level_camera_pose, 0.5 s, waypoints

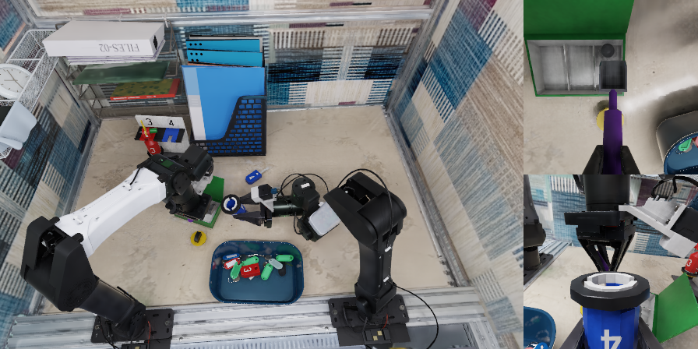R -67 752 398, -100 0 -6, -6 -12 99, 40. L -178 763 390, 7 99 14, 94 -2 -33, 16. Camera 889, 0 83 56, 100 0 0
R483688349400500494494488599040 L455691347507599514594498467016

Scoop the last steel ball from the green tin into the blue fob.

R483688349400500494494488599000 L454691346504599512595500468000
